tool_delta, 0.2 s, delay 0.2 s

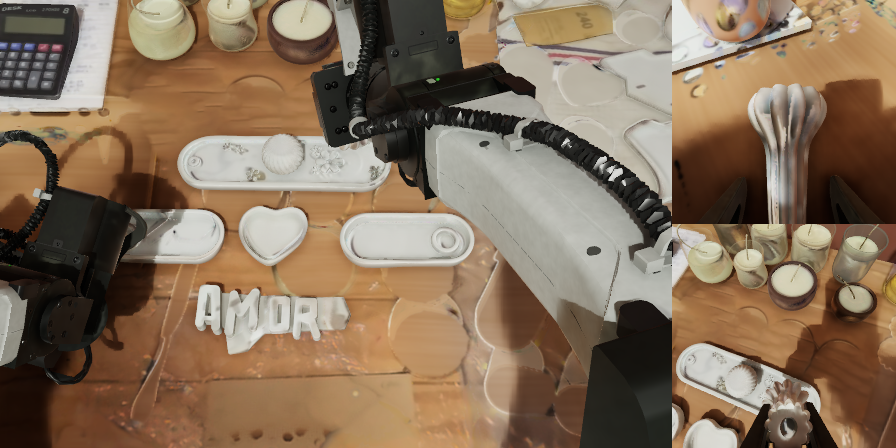R 12 481 398, -25 70 67, 94 1 34, 24. L -335 610 238, -63 68 38, 52 1 85, 59. Camera 625, 0 89 46, 100 0 0

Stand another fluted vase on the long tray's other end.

R471510520499500499483 L500500500500500500499
